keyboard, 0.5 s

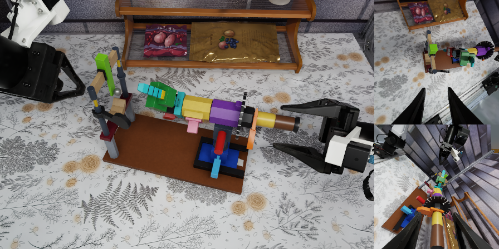R 162 387 277, -97 3 22, 12 -77 63, 60. L -175 323 305, 39 83 41, 89 -23 -39, 44. Camera 590, 1 81 59, 100 -1 0

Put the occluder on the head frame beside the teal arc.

R> f3 w2 L> x1
